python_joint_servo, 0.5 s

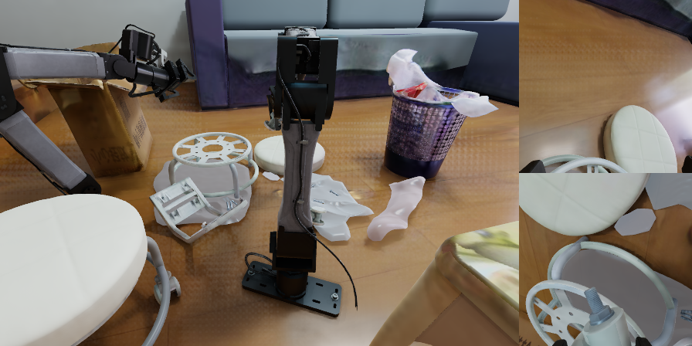R joints 15 102 106 -72 -14 71, 379 -129 221, 27 34 -90, -74 -52 -42, 43. L joints -14 69 62 -12 -2 -41, 399 192 301, 92 -19 -35, 6 -80 59, 87. Camera -361 -340 488, 81 29 -50, 34 -94 0
right.servo_j([0.269, 1.785, 1.848, -1.253, -0.244, 1.243])
right.gripper.move(0.043)
left.servo_j([-0.240, 1.213, 1.083, -0.217, -0.030, -0.709])
left.gripper.move(0.087)

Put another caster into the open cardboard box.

right.servo_j([0.388, 1.844, 1.997, -1.297, -0.344, 1.442])
right.gripper.move(0.025)
left.servo_j([-0.398, 1.113, 0.970, -0.101, -0.023, -0.857])
